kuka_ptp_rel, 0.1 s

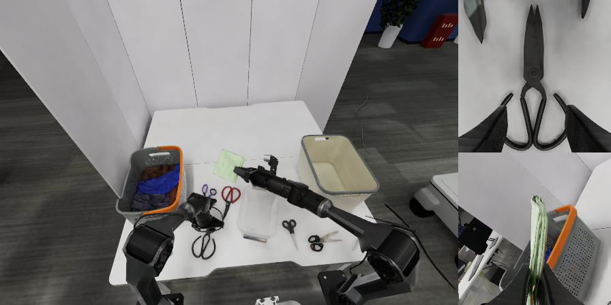R joints 35 89 -63 -57 -23 104, 366 19 353, 60 79 -13, 44 -46 -77, 7. L joints -28 102 -59 -2 51 -9, 277 166 75, 0 0 -100, -30 -96 0, 49. Camera -94 70 936, 69 -3 -73, -7 -100 -3

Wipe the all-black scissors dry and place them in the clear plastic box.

R: PTP_REL {A1 0.00, A2 0.05, A3 -0.01, A4 0.03, A5 -0.02, A6 -0.06}
R: GRIP(0.0)
L: PTP_REL {A1 0.02, A2 0.40, A3 0.13, A4 -0.02, A5 -0.54, A6 0.04}
L: GRIP(47.7)
